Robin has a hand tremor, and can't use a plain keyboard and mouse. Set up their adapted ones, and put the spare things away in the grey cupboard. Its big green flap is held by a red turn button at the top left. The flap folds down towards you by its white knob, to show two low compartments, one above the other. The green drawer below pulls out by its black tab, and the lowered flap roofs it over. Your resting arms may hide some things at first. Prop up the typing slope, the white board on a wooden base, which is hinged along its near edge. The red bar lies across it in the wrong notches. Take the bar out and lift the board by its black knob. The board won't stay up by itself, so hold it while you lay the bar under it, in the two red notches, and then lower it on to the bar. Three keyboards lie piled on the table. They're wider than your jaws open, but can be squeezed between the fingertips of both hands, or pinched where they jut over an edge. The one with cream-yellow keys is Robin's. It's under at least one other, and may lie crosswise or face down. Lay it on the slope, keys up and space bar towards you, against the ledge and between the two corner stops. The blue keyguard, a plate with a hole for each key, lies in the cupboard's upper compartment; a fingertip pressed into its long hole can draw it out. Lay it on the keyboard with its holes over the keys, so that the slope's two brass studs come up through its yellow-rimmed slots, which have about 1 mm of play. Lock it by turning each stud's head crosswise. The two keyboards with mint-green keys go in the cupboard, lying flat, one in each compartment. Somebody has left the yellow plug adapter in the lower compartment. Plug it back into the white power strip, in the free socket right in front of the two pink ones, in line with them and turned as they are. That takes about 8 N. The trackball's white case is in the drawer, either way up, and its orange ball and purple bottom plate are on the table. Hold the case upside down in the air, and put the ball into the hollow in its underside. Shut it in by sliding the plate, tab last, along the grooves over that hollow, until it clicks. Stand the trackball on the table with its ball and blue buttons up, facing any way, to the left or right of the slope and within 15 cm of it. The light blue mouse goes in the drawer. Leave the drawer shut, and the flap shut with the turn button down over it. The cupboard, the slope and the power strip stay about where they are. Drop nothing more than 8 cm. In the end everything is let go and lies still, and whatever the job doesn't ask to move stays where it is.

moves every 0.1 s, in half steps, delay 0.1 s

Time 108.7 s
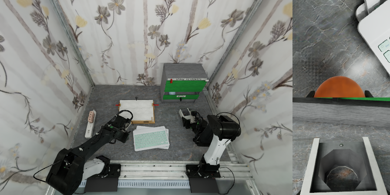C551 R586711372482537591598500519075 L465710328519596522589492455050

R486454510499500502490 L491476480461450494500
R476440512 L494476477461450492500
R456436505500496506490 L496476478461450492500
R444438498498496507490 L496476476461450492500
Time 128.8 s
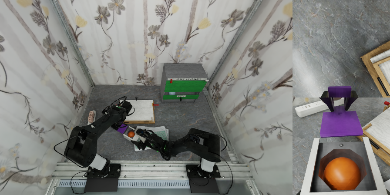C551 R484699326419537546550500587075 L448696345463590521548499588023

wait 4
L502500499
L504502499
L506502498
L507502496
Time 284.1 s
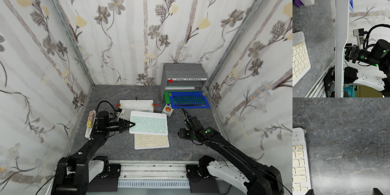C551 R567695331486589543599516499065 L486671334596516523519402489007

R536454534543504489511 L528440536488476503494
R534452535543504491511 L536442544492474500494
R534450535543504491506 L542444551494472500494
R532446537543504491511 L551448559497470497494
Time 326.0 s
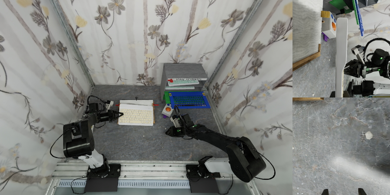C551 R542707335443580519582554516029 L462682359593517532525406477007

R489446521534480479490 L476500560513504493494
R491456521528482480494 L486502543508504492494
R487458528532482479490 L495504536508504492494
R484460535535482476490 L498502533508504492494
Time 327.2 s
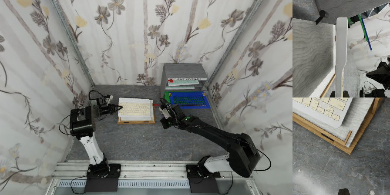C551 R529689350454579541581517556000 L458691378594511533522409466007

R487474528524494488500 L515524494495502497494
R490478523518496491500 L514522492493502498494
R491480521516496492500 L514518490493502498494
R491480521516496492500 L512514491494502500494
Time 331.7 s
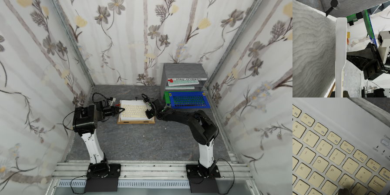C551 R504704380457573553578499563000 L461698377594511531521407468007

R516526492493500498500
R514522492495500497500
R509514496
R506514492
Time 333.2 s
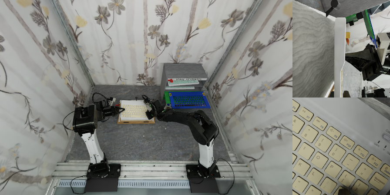C551 R505705379457573553578499563000 L461698378594511531521408468015

R505510495
R505510495
R505510495
R505512497 L499508504498498507500
R505512497 L500518506493492514500
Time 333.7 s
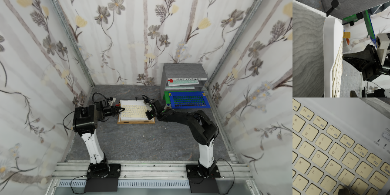C551 R505706379457573553578499563000 L461698378594511531521407469022

R505514497 L501526510491490519508
R504512499 L501528512490488523508
R503512503 L499522511490488523507
R503510503 L494516510492488523500
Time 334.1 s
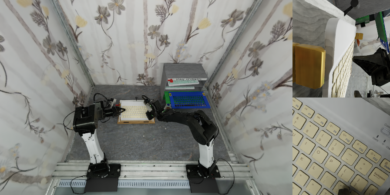C551 R506707378458574552578499563000 L461703379591521535530408476030

R501510504 L485506504494492518500
R502510506 L473500501496492518500
R502510506 L463502499498492515500
R502510506 L460502496498492515500
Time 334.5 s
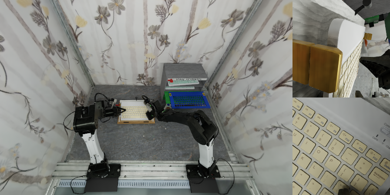C551 R506707378458575552577499563000 L461705379590527535536409479032

R502510506 L453502496498492515500
R502510506 L447504495498490515500
R502510506 L448502493496490516500
R502510506 L448502493494488518500
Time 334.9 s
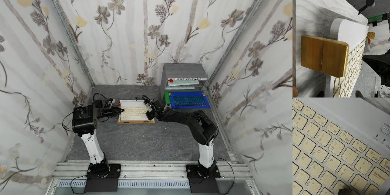C551 R506707378458575552577500563000 L457705379589530535539410480032

R502510506 L452494490492484531486
R502510506 L455486487488482542486
R502510506 L463482485487484551484
R503510505 L471480485488490555491
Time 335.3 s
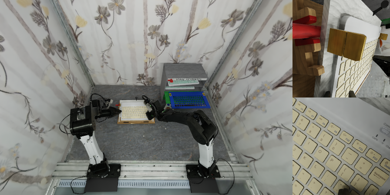C551 R505707378457574551577500564000 L452706377581543539551415487017

R499484498 L476498486486498557493
R495460489 L479516485482504558500
R495436483 L482524480480508557500
R494412479 L480526478480510557500
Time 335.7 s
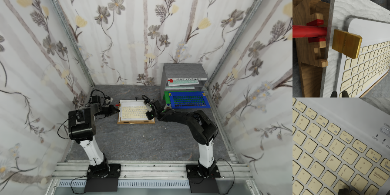C551 R506707378458575551577500564000 L449705377567564537571430492006

R505394472 L477524477482512558494
R504372470510502508500 L477524477482512558494
R516360465516500512500 L480520478485510543500
R530368457519500516500 L479512483489504530500
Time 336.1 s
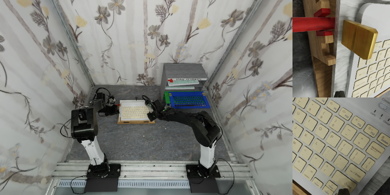C551 R510704372464581546578500563000 L449708376551582527586450491000

R526394464516500514500 L480508487492502517500
R529408468516500512500 L485504490494500510500
R524412475516500512500 L488502493496500507500
R528412472516500512500 L488500495497500505500
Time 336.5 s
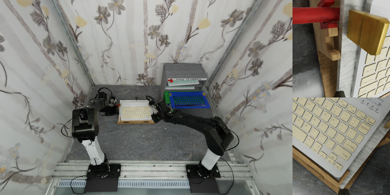C551 R517697364463581546578500563000 L447709374545586524589456491000

R510412485518500514500 L491500496
R506414492519500516500 L495500497
R505422495518500514500
R508426492516500514500
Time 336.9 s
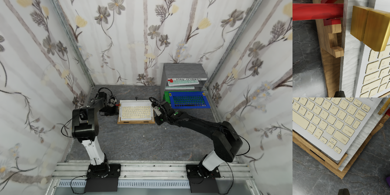C551 R521694359464581546578500563000 L447710374543587523590458491000

R505422495518500514500
R502422499519500516500
R500424500519498516500
R500426500518498514500
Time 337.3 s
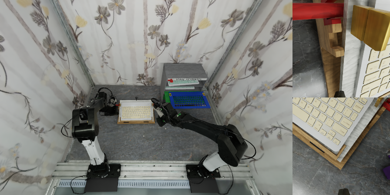C551 R524692357464581546578500563000 L447710374543587523590458491000

R500428500518498514500
R496428501518498514500
R493430504518498514500
R489432507518498514500
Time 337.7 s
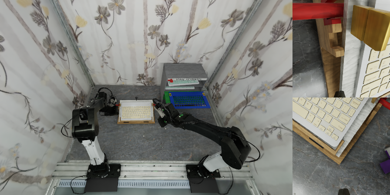C551 R526691355464581546578500562000 L447710374543587523590458491000

R488434509519498516500
R486434510519498516500
R487434512519498516500
R485432512519498516500
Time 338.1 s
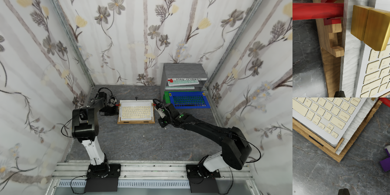C551 R527691355464582545578500562000 L447710374543587523590458491000

R485436512518498514500
R487452512515498510500
R488470511510498508500
R492484508505500505500
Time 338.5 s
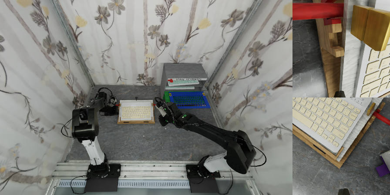C551 R526684356460577550578500562000 L447710374543587523590458491000

R493490506
R495492503
R497494503
R499496502
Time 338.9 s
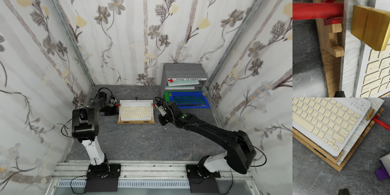C551 R525683356459575552578499563000 L447710374543587523590458491000

hold
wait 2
R509500494505498495514 L515482500
R516500490510496489506 L527466501
R533498483518496483506 L550452508
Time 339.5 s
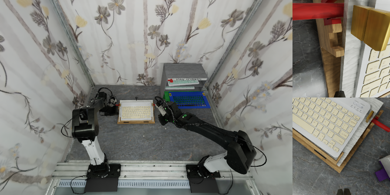C551 R525682357459574552578499563005 L447709374543587522590458491000

R546504478524496475500 L568442513
R555512473525496469510 L584442521
R558516478528496466508 L584448530
R556516485526496466500 L572460531503496503500
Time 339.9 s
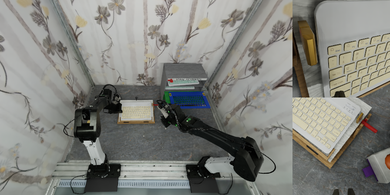C551 R531679354463571560576486563011 L457703376545587521589457490000

R555516490524496467507 L568470532501494504500
R554514494525496469507 L569484534499494502500
R555512496525496469500 L576494536497494503500
R544514495518498475500 L555506527495494503500
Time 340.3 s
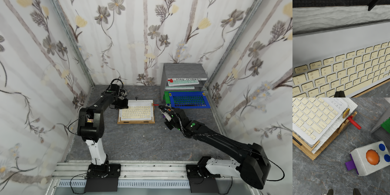C551 R538679352470567568572468562020 L469696382545586524589457488000

R546512500520498474507 L555506527495494503500
R549514504521498472507 L558500530495494505500
R558518501523498469500 L572494539497494505500
R546516502518500475500 L557500526497496505500
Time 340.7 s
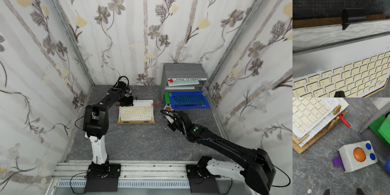C551 R543679352475562574566455560026 L478695387545586523589456489000

R549512506520500474507 L555502529497496505500
R552510509523498471507 L549504539495496505500
R556514508523498471500 L547502546497496505500
R563510510529498468507 L542508549497496505500
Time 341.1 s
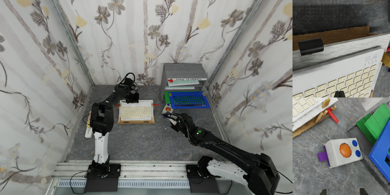C551 R549678353480556581560442555033 L488693394545586524589456489000

R564506514534496464507 L542514541495496505500
R571506519537494459511 L530528536495498505500
R572504522538494457508 L518542522495498505500
R567498526540492456507 L506554509493498506500
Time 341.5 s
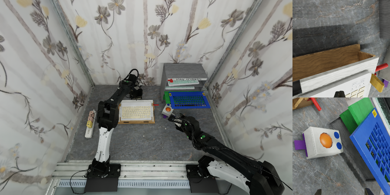C551 R560679355487545588549425545044 L493693402545586525589456489000

R559496526543488458500 L504554507495498505500
R553492527543484458500 L506542507499498504500
R550488526545482459500 L506530507
R544486528545482459500 L506526498
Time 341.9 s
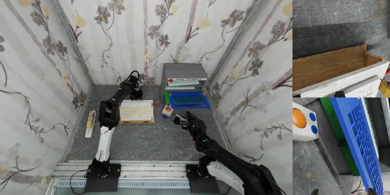C551 R573680359494530595532410531049 L493697402545587522589456491000

R542484524545480459500 L506530490
R533480522546480461500 L506530482
R527472518547480465500 L506516482
R515468510542480470500 L508504481505500505500
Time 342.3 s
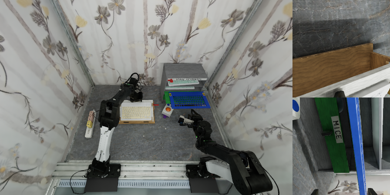C551 R583682365495517598513402517049 L493702401545587521589456492000

R511464503538482473500 L508506475
R499464496530484482500 L508510469
R493478489520488489500 L509512464
R488490485511490493500 L510512466495500505500
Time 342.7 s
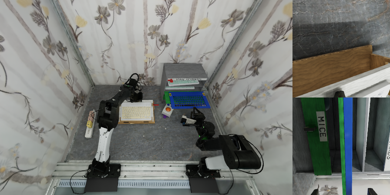C551 R587678368491502600502400502049 L493701401545586526589456490000

R490504486503494495500 L510512466493500504500
R495518487 L508500475491500504500
R496524486493498498500 L506488484491502504500
R497522490494498500500 L505474480491502504500
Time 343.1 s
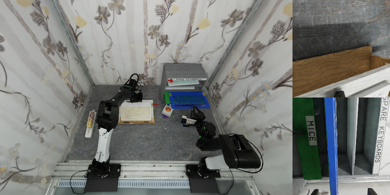C551 R585675367488497599500400497049 L493701401544585527590456491000

R498514494 L506466476493502504500
R499506498 L505468472495502503500
L505458465
L497448474502500506514
